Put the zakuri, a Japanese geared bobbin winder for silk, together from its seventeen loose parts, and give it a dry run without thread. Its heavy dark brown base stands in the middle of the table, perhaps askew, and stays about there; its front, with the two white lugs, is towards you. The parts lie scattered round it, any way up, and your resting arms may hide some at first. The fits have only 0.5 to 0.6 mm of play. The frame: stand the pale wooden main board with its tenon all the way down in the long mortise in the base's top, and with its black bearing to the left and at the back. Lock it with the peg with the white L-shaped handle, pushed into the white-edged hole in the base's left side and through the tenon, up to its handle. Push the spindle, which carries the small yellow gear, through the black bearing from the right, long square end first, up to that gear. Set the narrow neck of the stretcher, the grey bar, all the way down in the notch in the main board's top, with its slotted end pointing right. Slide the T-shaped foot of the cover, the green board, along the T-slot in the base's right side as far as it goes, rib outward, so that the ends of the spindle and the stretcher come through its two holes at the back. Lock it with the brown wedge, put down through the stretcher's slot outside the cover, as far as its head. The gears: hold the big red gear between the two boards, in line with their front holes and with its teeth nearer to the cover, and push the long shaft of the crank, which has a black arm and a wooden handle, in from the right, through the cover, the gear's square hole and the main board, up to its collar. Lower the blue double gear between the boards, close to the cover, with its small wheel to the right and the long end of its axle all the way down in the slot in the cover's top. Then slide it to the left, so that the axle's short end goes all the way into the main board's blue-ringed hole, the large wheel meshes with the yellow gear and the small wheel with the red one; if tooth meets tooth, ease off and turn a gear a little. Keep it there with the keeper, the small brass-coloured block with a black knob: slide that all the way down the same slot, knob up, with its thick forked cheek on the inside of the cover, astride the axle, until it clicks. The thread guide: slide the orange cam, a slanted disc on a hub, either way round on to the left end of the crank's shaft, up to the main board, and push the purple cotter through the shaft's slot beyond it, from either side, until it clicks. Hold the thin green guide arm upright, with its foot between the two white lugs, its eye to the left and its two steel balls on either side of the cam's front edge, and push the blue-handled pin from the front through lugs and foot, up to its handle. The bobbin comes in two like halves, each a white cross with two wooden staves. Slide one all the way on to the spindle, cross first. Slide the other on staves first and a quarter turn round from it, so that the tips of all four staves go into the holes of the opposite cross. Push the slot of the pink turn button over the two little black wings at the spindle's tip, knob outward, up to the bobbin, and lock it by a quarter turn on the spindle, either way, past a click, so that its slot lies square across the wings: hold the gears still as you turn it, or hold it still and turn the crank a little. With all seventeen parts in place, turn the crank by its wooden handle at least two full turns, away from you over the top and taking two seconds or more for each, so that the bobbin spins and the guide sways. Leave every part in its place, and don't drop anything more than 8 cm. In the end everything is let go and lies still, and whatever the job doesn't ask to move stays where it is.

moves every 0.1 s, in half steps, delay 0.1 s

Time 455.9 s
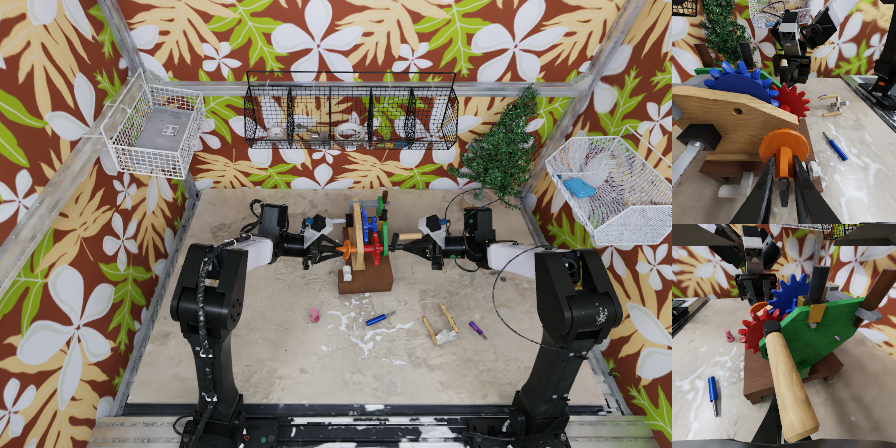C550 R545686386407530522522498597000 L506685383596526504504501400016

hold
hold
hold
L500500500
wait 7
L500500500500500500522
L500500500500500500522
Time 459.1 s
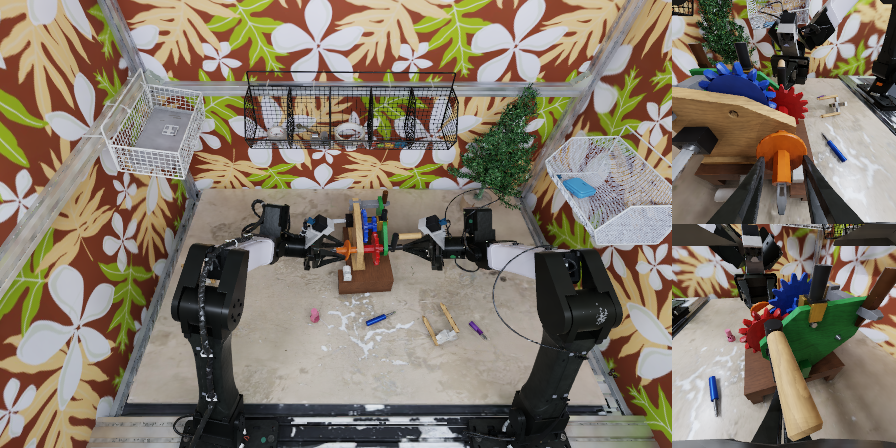C550 R545686385407530521522498598000 L506685382596527503503500400036

R596522505490508490500 L442478488
R619546492468522469500 L453472486502504496500
R631576469444532450500 L466472484501506494500
R629598427422540432500 L485478478499506493500
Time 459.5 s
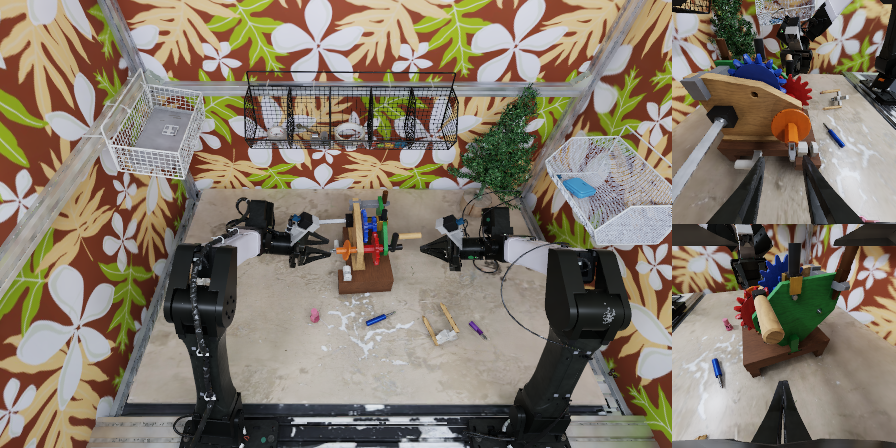C550 R559690386411538525529504596000 L496685384596529506506500400036

R628598397412540419500 L498476481499508493500
R621582367409540409500 L503478482501506492500
R621568344408538405500 L505478483502506493500
R619552332409540396500 L504480486502506493500
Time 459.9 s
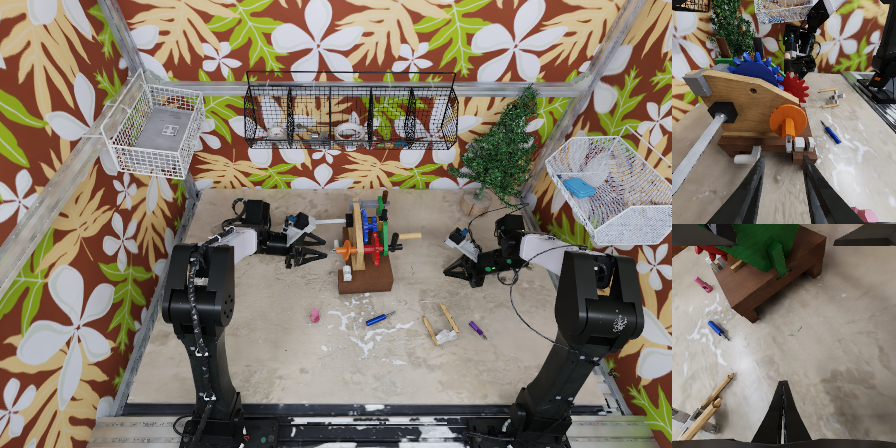C550 R576703374436575518552525582000 L495684384595529505506500400036

R618538328408540389500 L504480486502506493500
R594514355426536385500 L503480487501504494500
R574494381441530386500 L504482492
R544482426465518405500 L503484495
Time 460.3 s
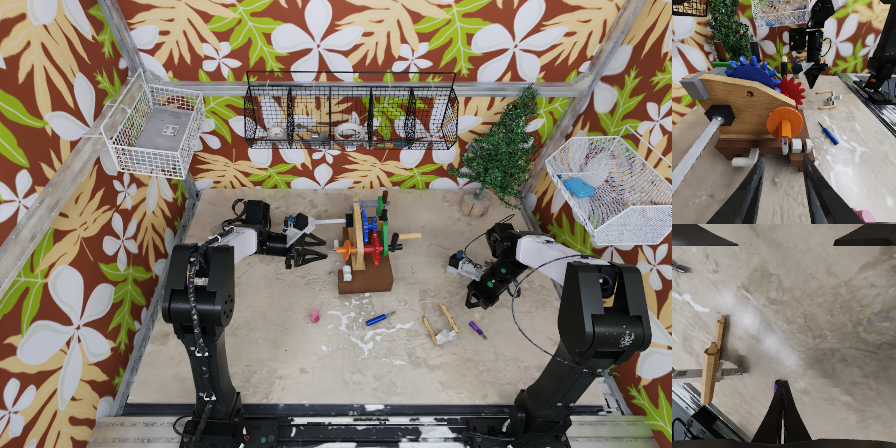C550 R587709354481598489575521563000 L495683382596527504504500400036

R521476465484512426500 L502488496
R520476489494510451500 L500492497
R525484496496510470500
R529490492494510479500
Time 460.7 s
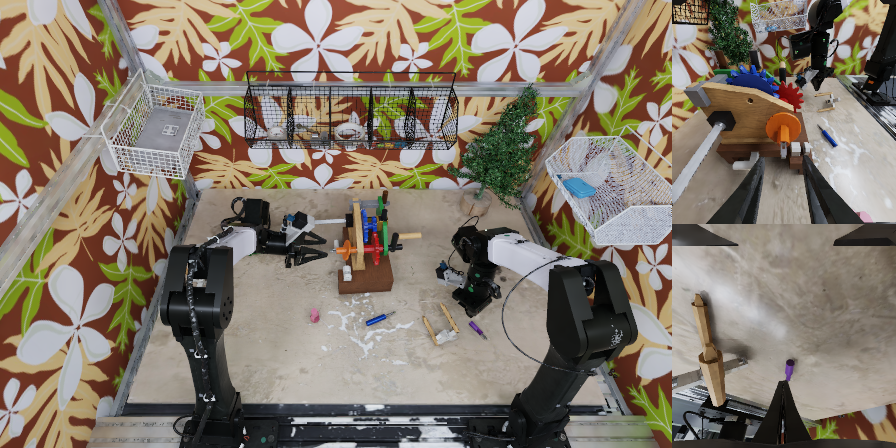C550 R585707348511598481579502561000 L495681382596526503503501400036

R527492491494508487500 L500504500
R523492494494506489500 L500504500
R521492494495504491500 L500504500
R516494495497502493500
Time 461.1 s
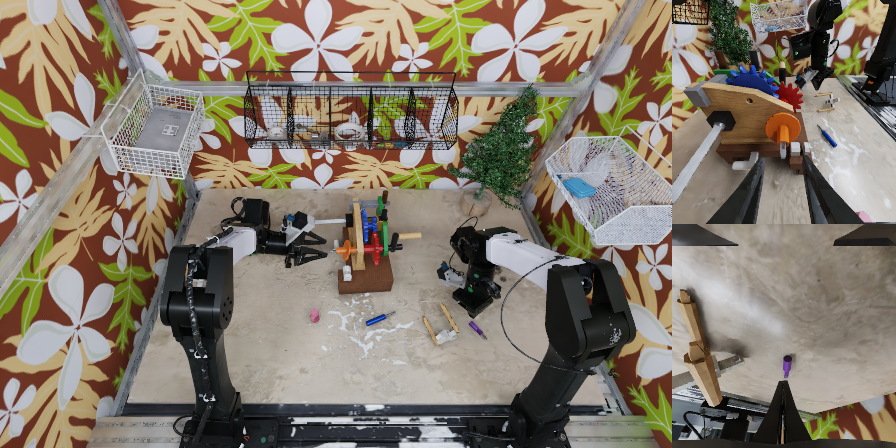C550 R587707348515597480581499559000 L495681382596526503503501400036

R512496496498502494500
R506498498
hold
hold
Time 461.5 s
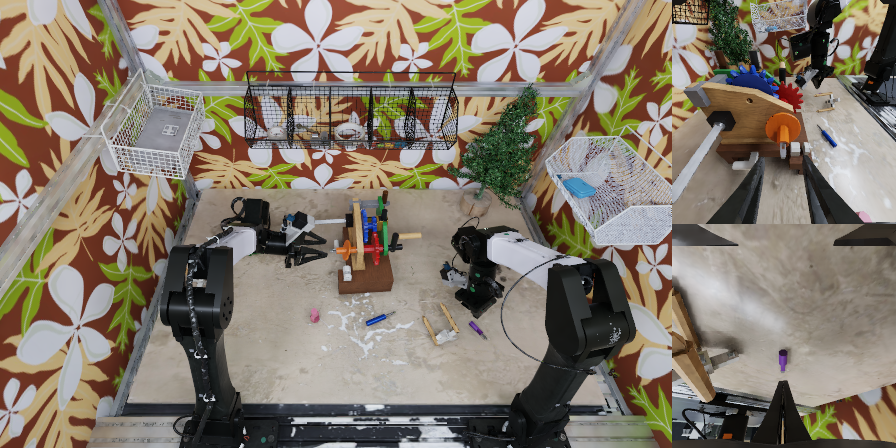C550 R589706347518596478582498558000 L495681382596526503503501400036

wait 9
R502516499500500500532
R507534497498500501532
R509548492498500501521
R512556486
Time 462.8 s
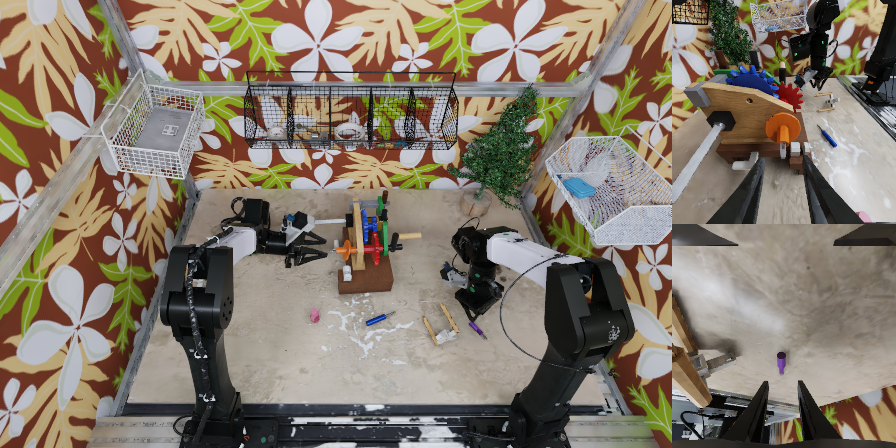C550 R589708347518596478582498557031 L495681382596526503503501400036

R509552485498496501500
R506546488
R502532493
R502520496
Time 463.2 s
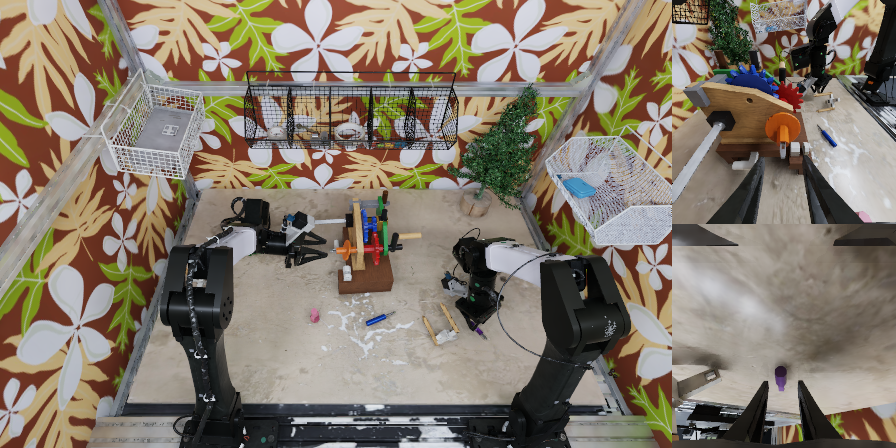C550 R591715345518595476583499556031 L495681382596526503503501400036

R500512500
R500508497
R502508493
R501508492
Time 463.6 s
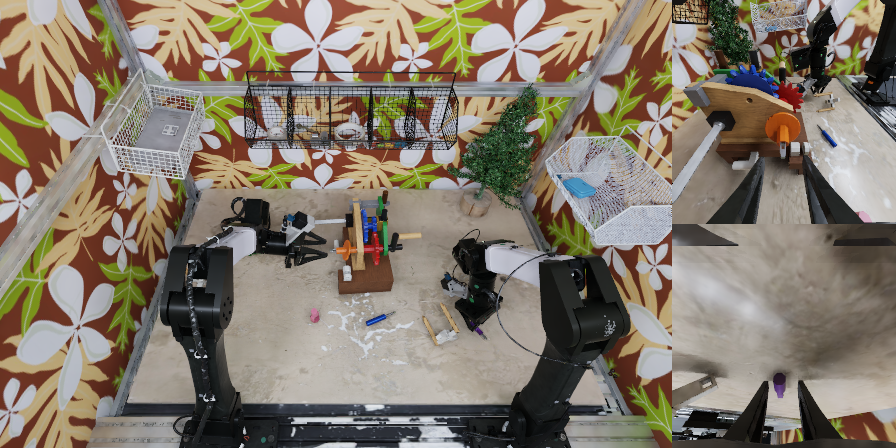C550 R591716345518596478582498557031 L495681382596526503503501400036

R502506493
R500504497
hold
R502502499499500498469
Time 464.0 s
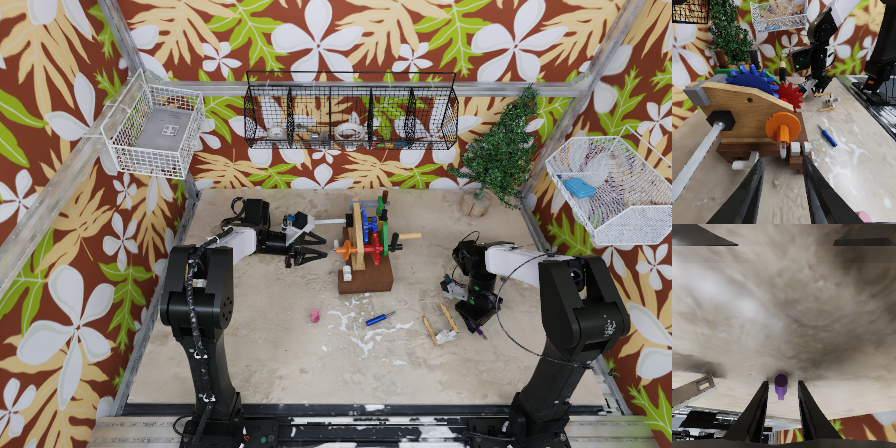C550 R591717344518596477582499558031 L495681382596526504503501400036

R500502500499500498469
R499502498499500498487
R499502498498500501490
R499502498498502501490
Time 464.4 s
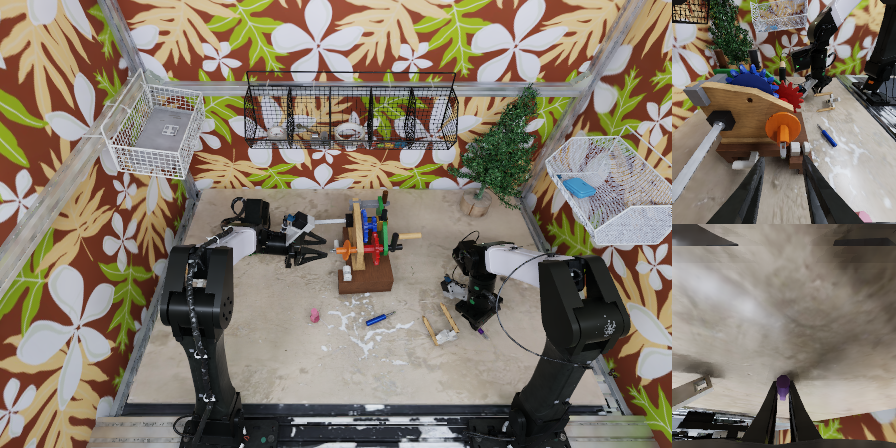C550 R591717345519596477581498558011 L495681382596526504503501400036

R499502498498500501490
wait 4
R499480496497500500490 L488494502496496508500
R500460490496502498490 L474486503493492516500
R497428500501500494490 L447456501493488529500
R496400514508500491490 L423422503497484541500
R481366543538496480490 L412398486501486546500
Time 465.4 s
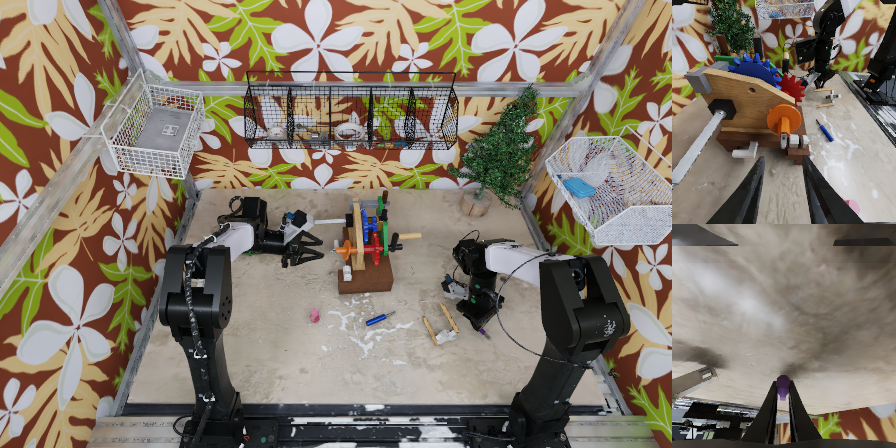C550 R592713344520595474581499558011 L491681383594535505507495400036

R466344560563492470490 L413388465501490546500
R444336568586492467490 L435412455498494535500
R435338573601498470490 L451440455496498527500
R427342569611506482490 L473472463493500516500
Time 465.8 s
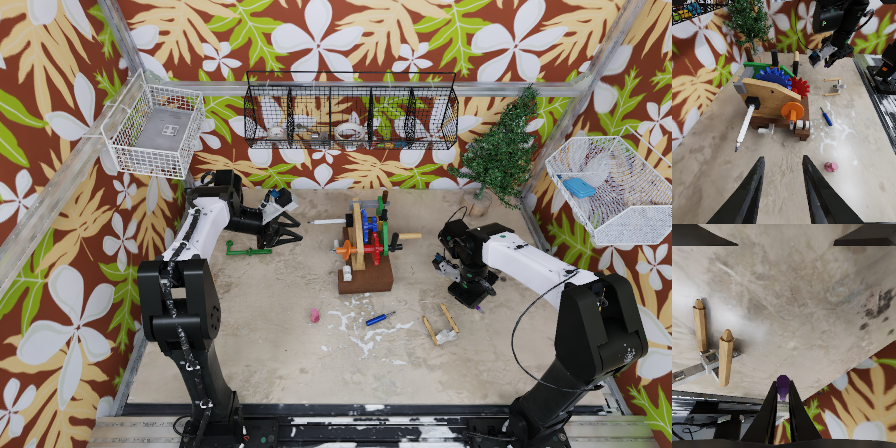C550 R583694352531595504574473562011 L479665382584552513515502401036

R421340571620512496490 L484484477496500511500
R418330564627518514490 L492484486
R415322553629522530490 L494480492
R420316534629528548490 L496478495507500502500
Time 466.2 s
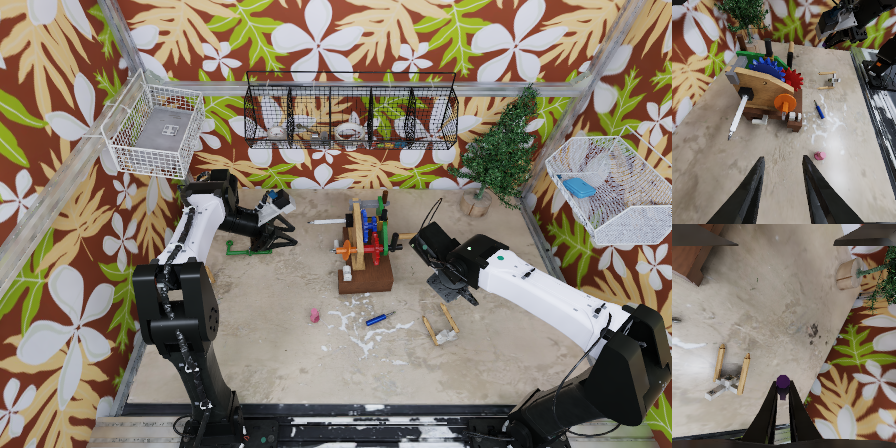C550 R568676359533580550570444544011 L477665379581557510515497401036

R423310519627530562490 L496476495506500501500
R437308502622536579490 L496476498507500499500
R451304490621538593490 L497480500
R476314483614544606490 L498490501
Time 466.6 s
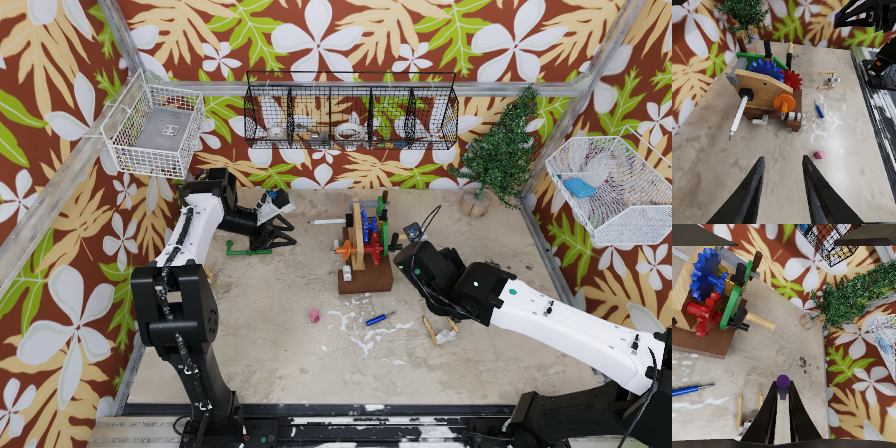C550 R553656359522550584584447510011 L476663378581557511515499401036

R494324479606546615490
R503348495596548623490
R508372509586548626490
R478420543562534599490
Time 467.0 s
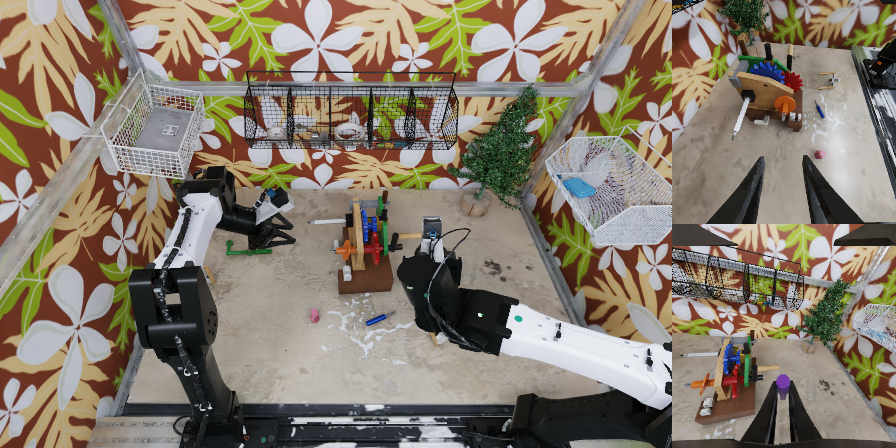C550 R547638359521517596597489481011 L476662378581557512515500401036

R441462570540518568490
R409494581517498537490
R395494580508484522490
R385496567500472513490
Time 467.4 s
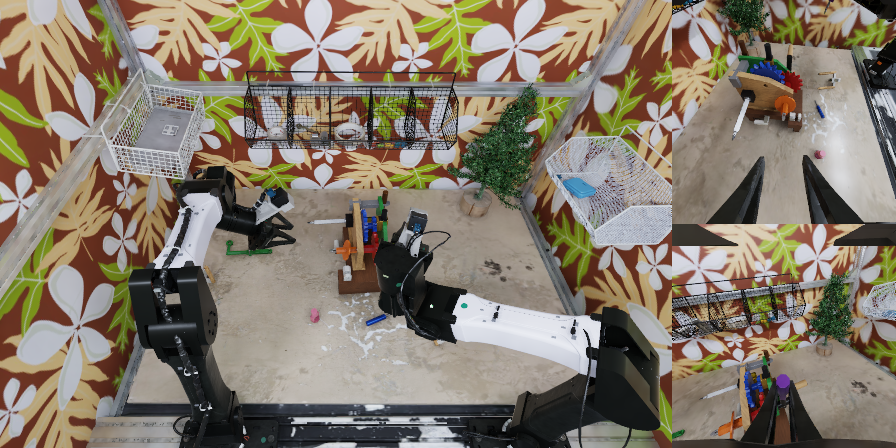C550 R535642370526510596596510473011 L476662378581557512515500401036

R378508559495466507490
R378534552489464499490
R377552545484462493490
R387560535482464491490
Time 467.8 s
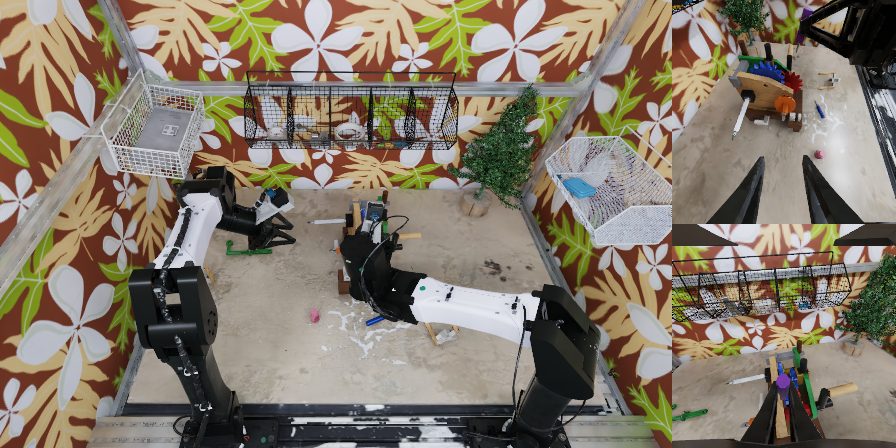C550 R516651380511517598599505488011 L476662378581557512515500401036

R396562527484468493490
R424548515490476498490
R447536507498484504490
R470518501502492509490
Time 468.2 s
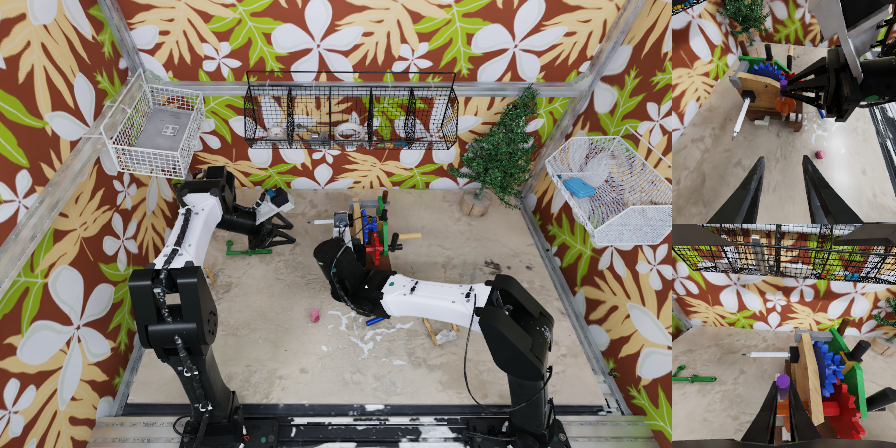C550 R502668384499529596600493503011 L476662378581557512515501401036

R482506499507496512490
R487496497508498514490
R488492494508500514490
R488488494507500512490
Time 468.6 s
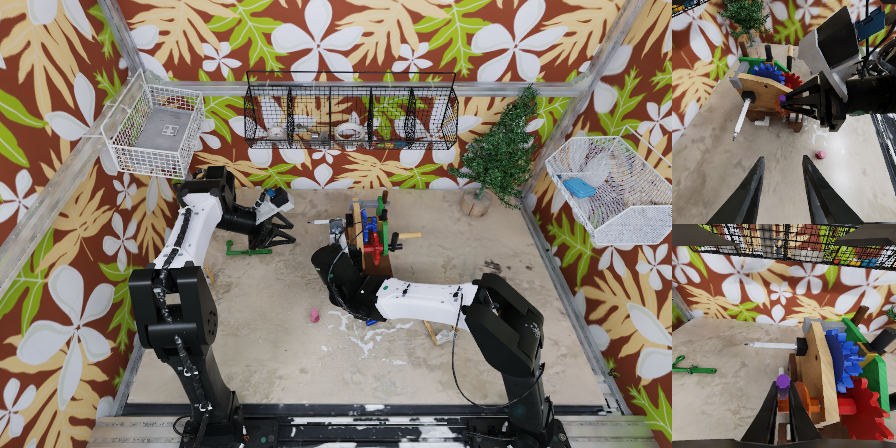C550 R501673384497530595600493505011 L476662378581557512515501401036

R489486493506500511490
R491486492505500509490
R491486492505500509490
R491486492505500509490
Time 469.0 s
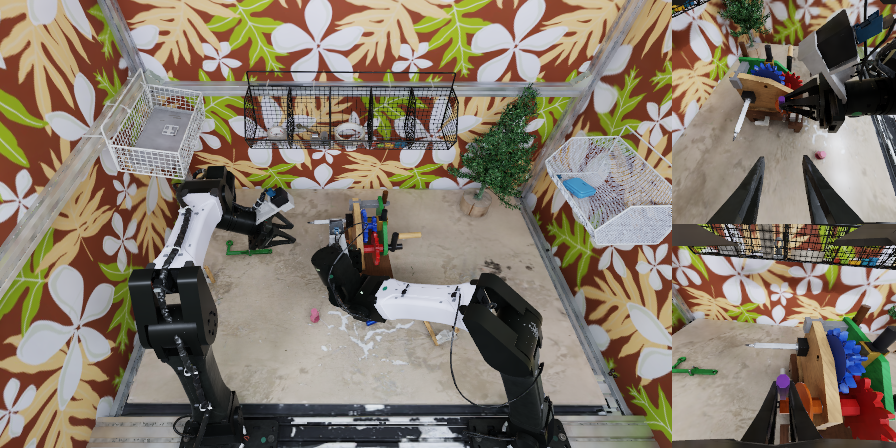C550 R500674384497529596600494505011 L476662378581557512515501401036

R491486492505500509490
R492486493505500509490
R495488494503500507490
R499490498
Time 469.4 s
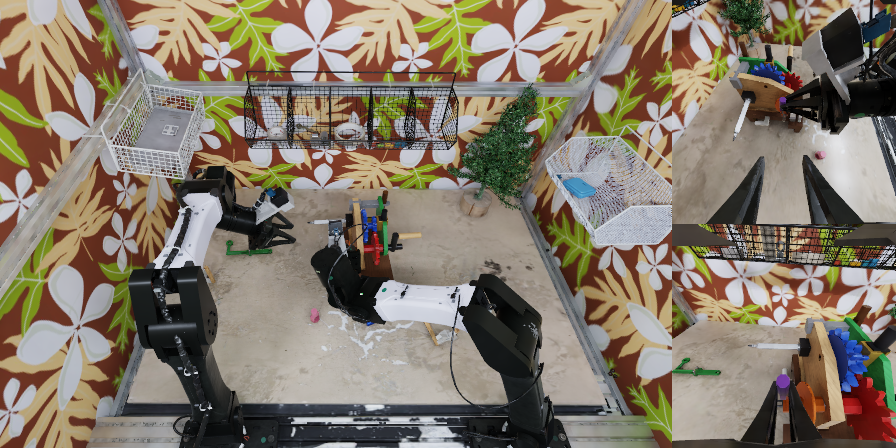C550 R499673384496528596600496506011 L476662378581557512515501401036

R500492500
R500492500
R501492502
R504492502
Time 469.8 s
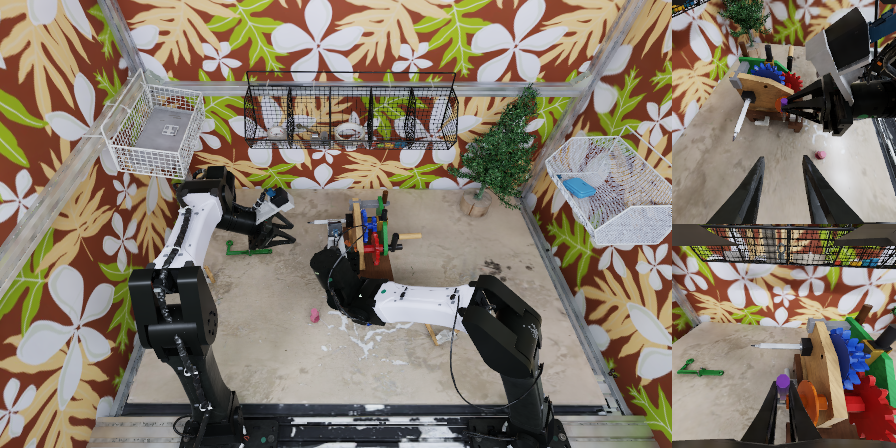C550 R499673383495527596600497506011 L476662378581557512515501401036

R505492503
R505492503
R505492503
R505492503
R505492503
R503492503
R501492502
R500494500
R500494500
R500494500
R501494502
R501494502
R500494500
R500494500
R500494500
R500494500
R500494500
R503498500498498501490
R503504500494494502490
R502506499493494501490
R500510500494494499490
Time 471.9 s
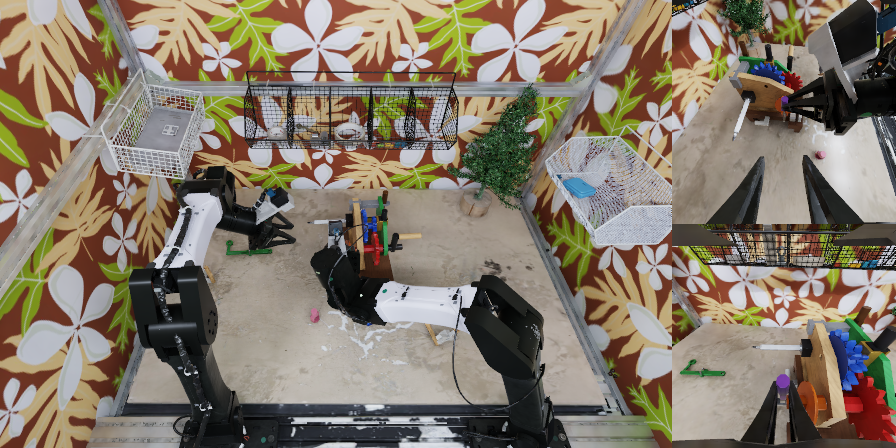C550 R499671383494527596600498506011 L476662379581557512515500401036

R499516498494496499490
R497518500
R499518498
R497516500
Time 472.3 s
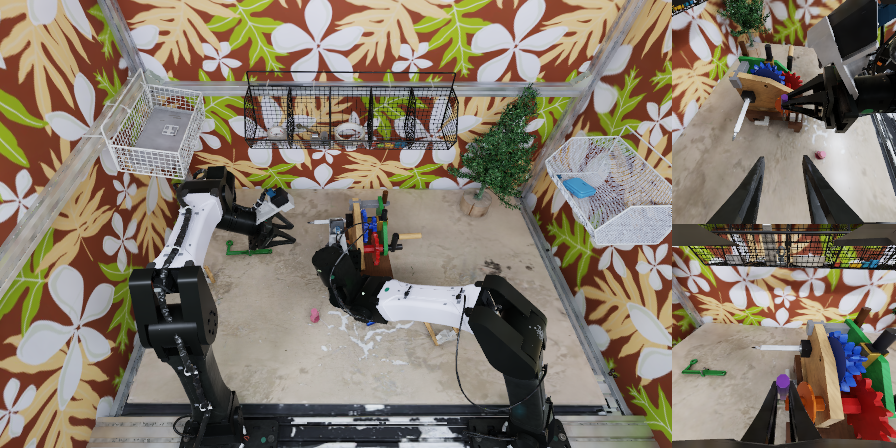C550 R499671383493528596600498507011 L476662378581557512515500401036

R499514498
R499512498
R500510500
R500506500
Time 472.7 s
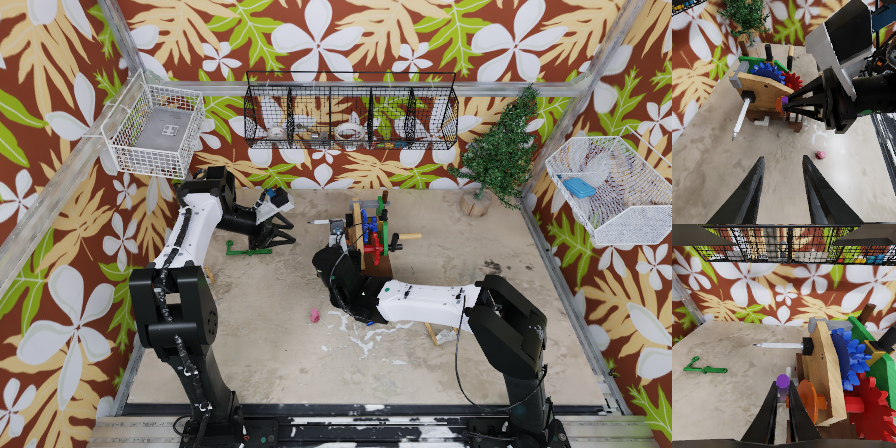C550 R499672383492530595600499508011 L476662378581557512515500401036

R500504500
R500504500
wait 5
R500504500
R500506500
R498508501
R498506501
R498506501
R498506501
R498506501
R498506501
R498506501
R498506501
R498506501
R498506501
R500506500
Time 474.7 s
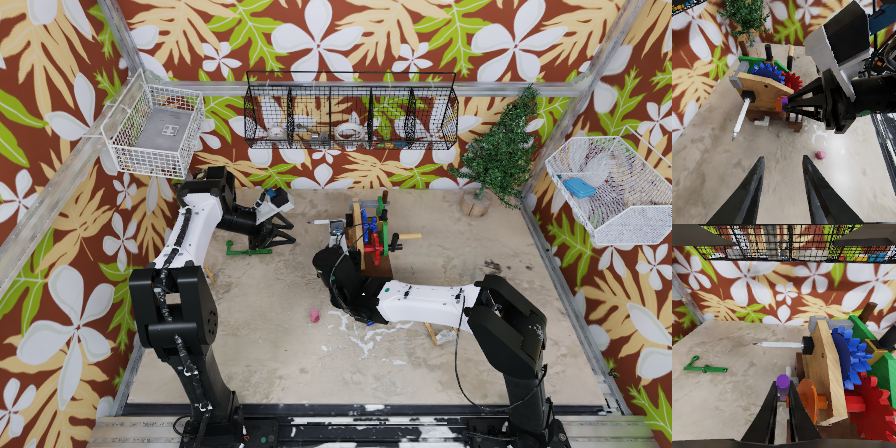C550 R499673383492530595600499509011 L476662378581557512515500401036

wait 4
R500502500
R500504500
R500506500
R500508500
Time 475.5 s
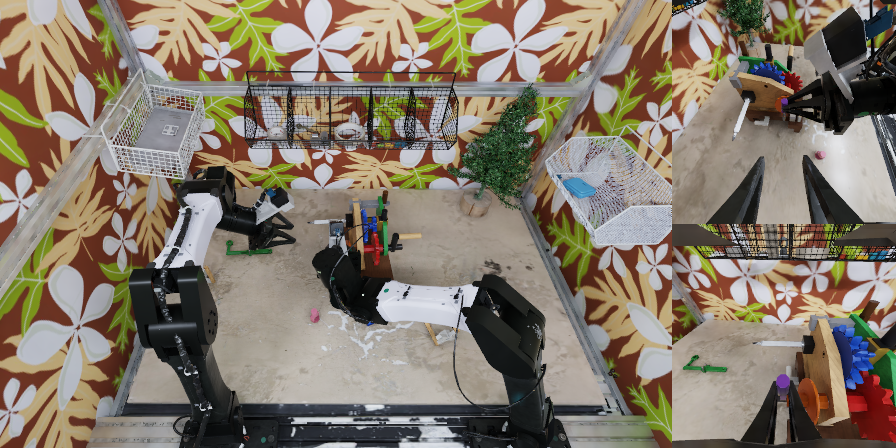C550 R499674383492530595600499509011 L476662378581557512515500401036

R500508500
R500508500
R500506500
hold
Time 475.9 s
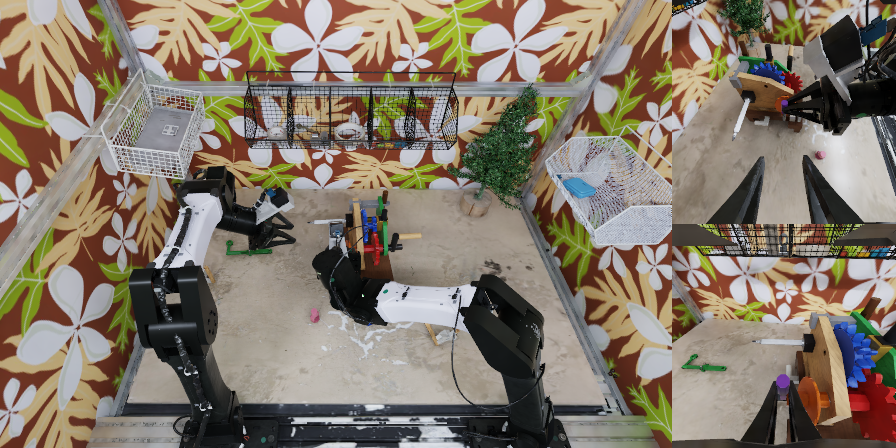C550 R499675383492530595600499509011 L476662378581557512515500401036

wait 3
R499506498
R497510497503500497490
R499514496502498496490
R500518497
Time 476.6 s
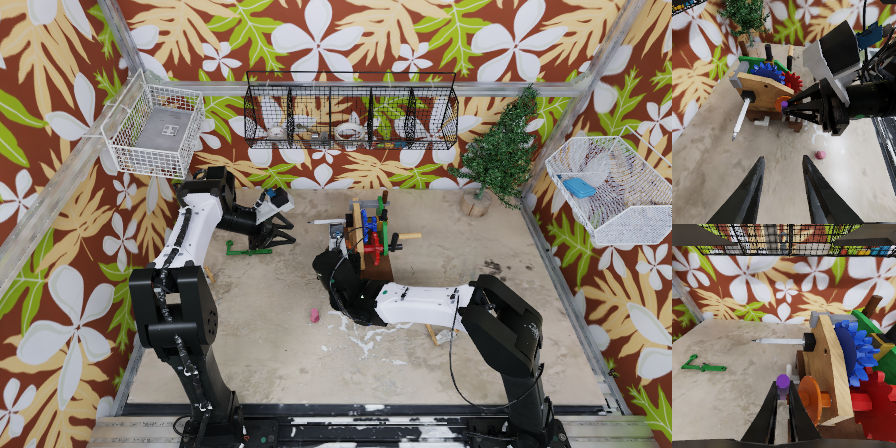C550 R499676383492529595600500508011 L476662378581557512515500401036

R503524497498498491490
R502526496497498490490
R502530496497498490490
R503536497496498488490
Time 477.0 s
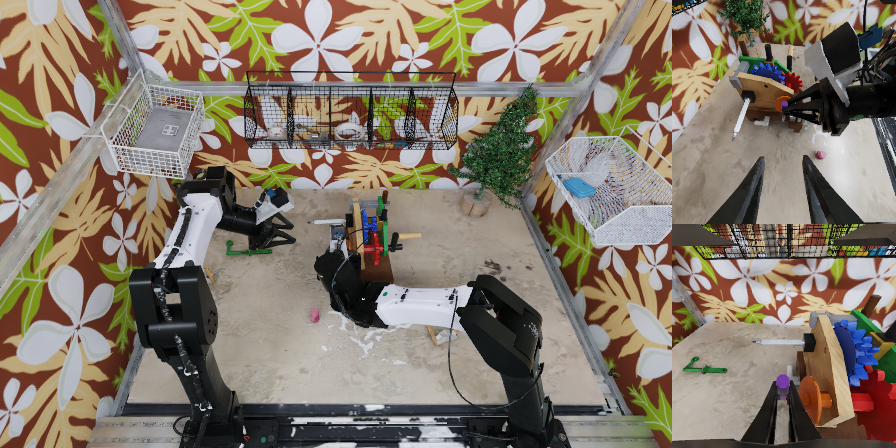C550 R499676383492527596600501508011 L476662378581557512515500401036

R503538497494498489490
R502542496492498486490
R501548494490496485490
R501548494490496485490
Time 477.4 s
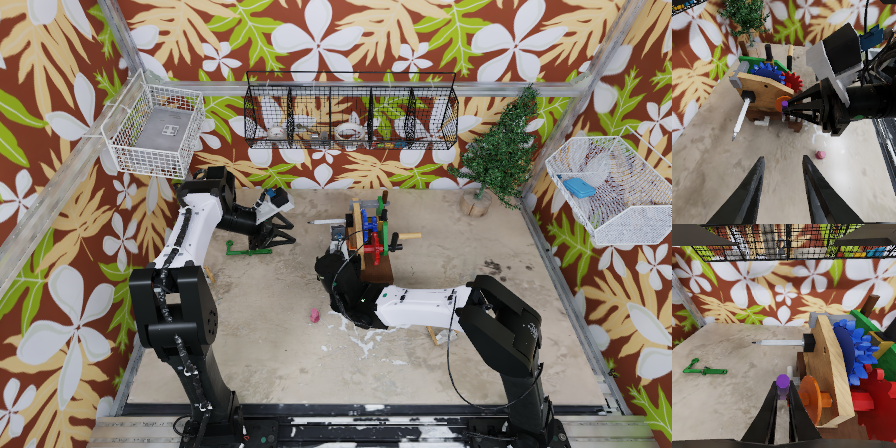C550 R499676383492526596600502508011 L476662378581557512515500401036

R501548494490496485490
R501538494492496486490
R500516497495498491490
R499512498497498493490
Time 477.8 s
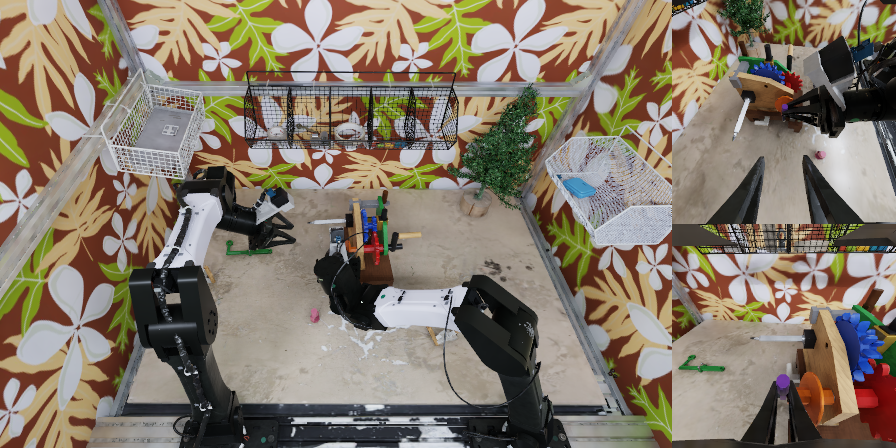C550 R499678383493527596600500508011 L476662378581557512515500401036

R499506498498498494490
R499502498499498496490
hold
hold
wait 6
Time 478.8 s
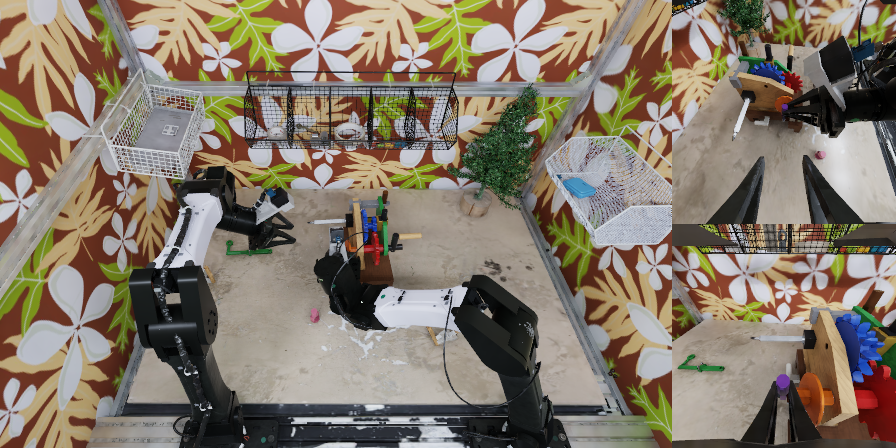C550 R499678383492527596600499508011 L476662378581557512515500401036

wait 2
R500514497496498495490
R502528496494498492490
R502538493491496489490
R504550492489496486490
R504550492489496486490
R505550493489496486490
R502526496494498492490
R500504500500500500490
R499504498
R499506498
R499506498
R500506500
R500506500
R499506498
R499506498
R499506498
R500506500
R500506500
R500506500
R499506498
R499506498
R500506500
R500506500
R500506500
R500506500
R500504500
R500504500
R500504500
R500504500
R500504500
R500504500
R500504500
R500504500
R500504500499500498522
R500504500499500498522
R500502500500500500518
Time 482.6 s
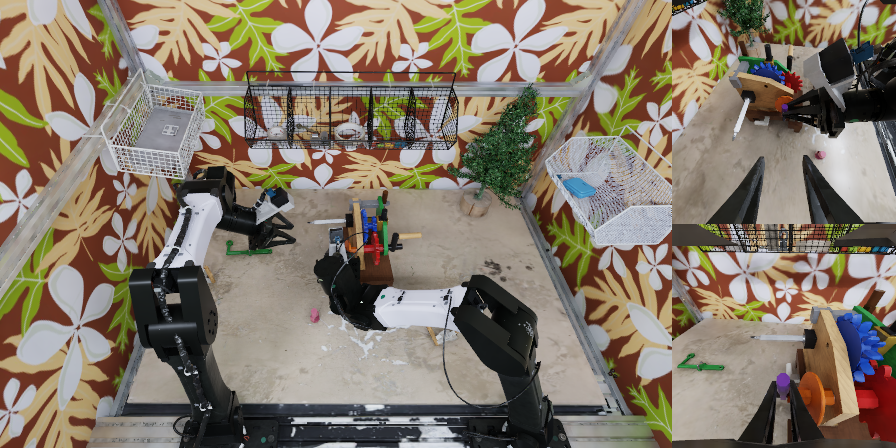C550 R498679383492528596600498509022 L476662378581557512515500401036

R503488500
R503490500
R503490500
R503490500
R502490499
R502490499
R503490500
R503490500
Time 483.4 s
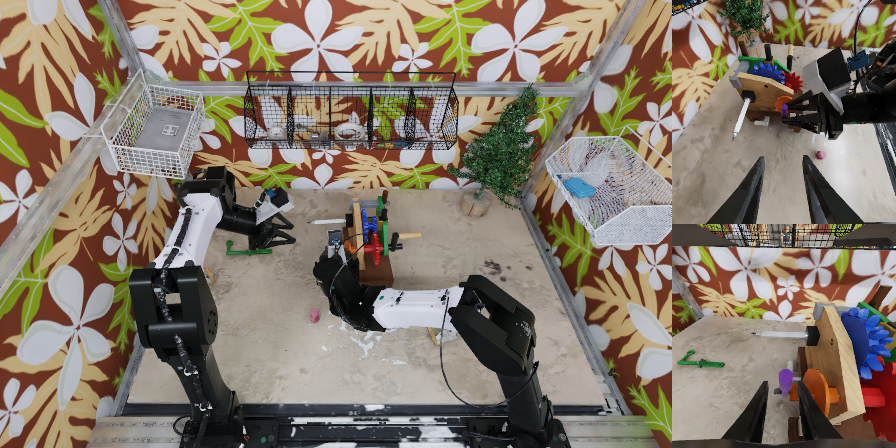C550 R498680382492528596600498509031 L476662378581557512515500401036

R503490500
R502490499
R502492499
R502492499
R503492500
R503492500
R501492502
R500492500
R500492500
R500492500
R501492502
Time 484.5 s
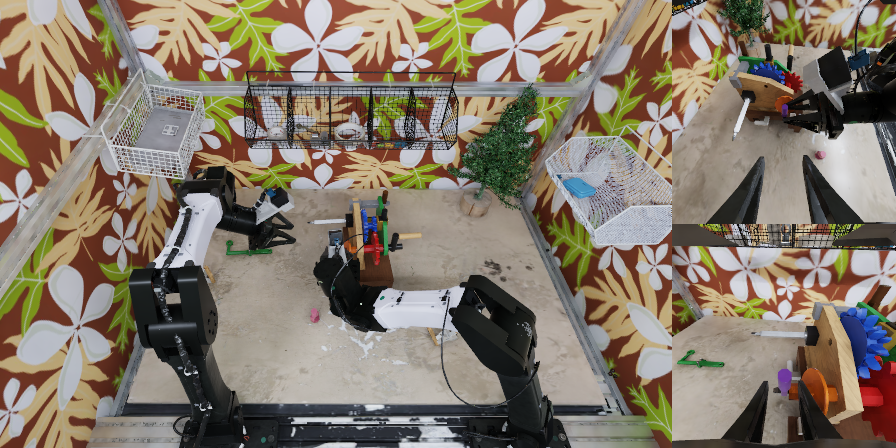C550 R498680382492528596600498509031 L476662378581557512515500401036

R500492503
R498492501
R498494501
R498492501
R498494501
R498494501
R498494501
R498494501
R498494501
R501488489 L488520514498500514500
R503484475501502502500 L476540527496500527500
R504480466 L453574553495500548500
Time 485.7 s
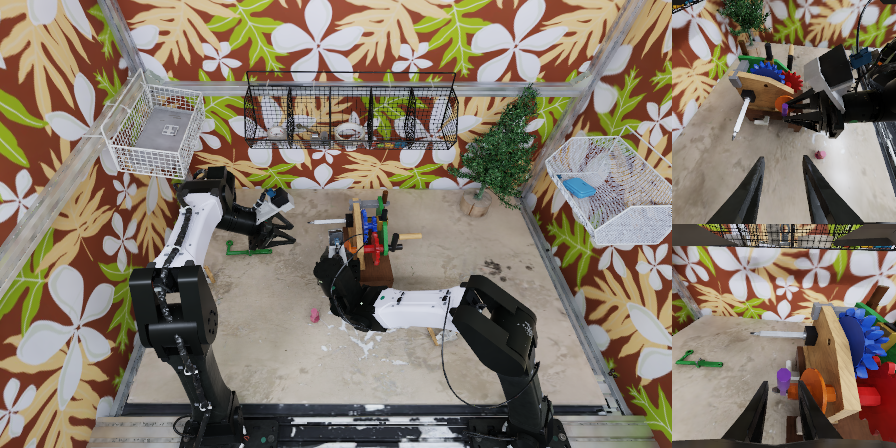C550 R499680382493528596600497509031 L476663379580558512515500401036

R503478459 L434600571493500565500
R498486468 L416618578490502577500
R501494482 L404626575489506586500
R502502493 L391628565487508590500
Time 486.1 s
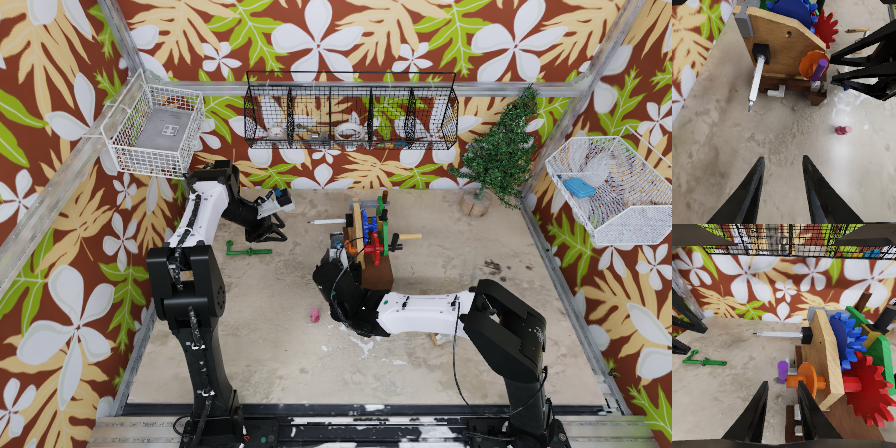C550 R499676378493528596600497508031 L466678392562578510516500401036

R501504494 L386626556486512594500
R501502494 L387616545486514591500
R501502494 L389606538483516588500
R499502496 L409580522485514571500
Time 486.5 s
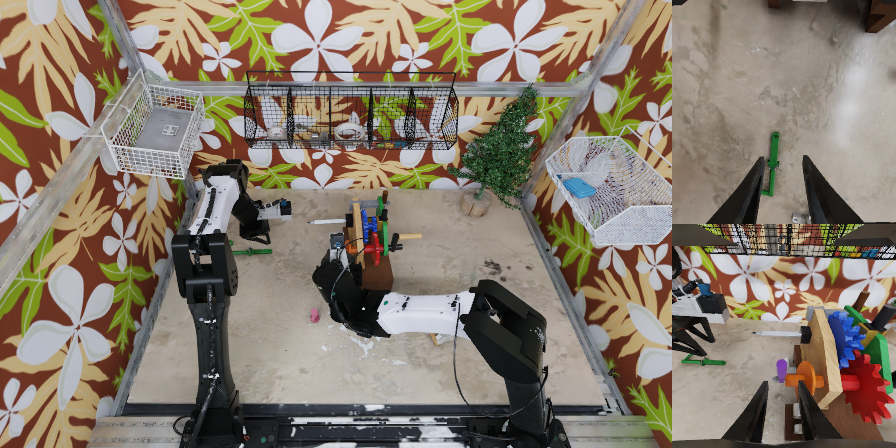C550 R500677377494528596600497507031 L451699403527596503512499401036

R497498497 L429556514490512557500
R496494498 L455526498492510538500
R496494498 L473504496494508525500
R497494500 L486496498498506517500
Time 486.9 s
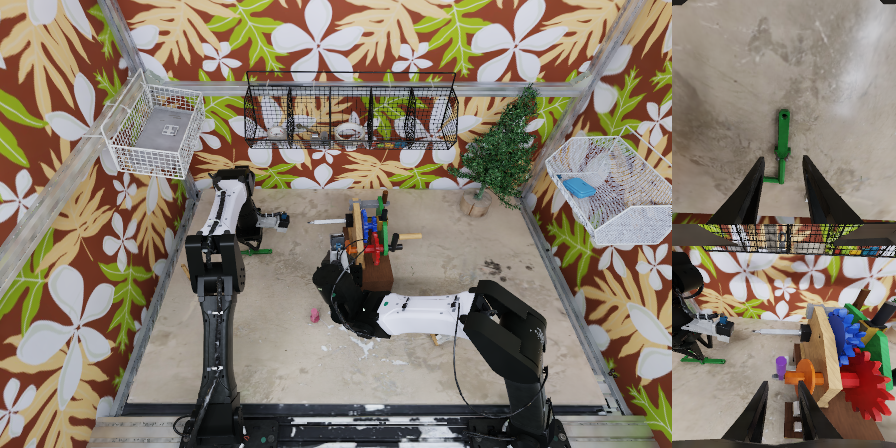C550 R500677377494528596600497507031 L441709405504600497508496400036

R500496500 L493498498497506513500
L496500495498506510500
L499500496496504508500
L500502497498504507500
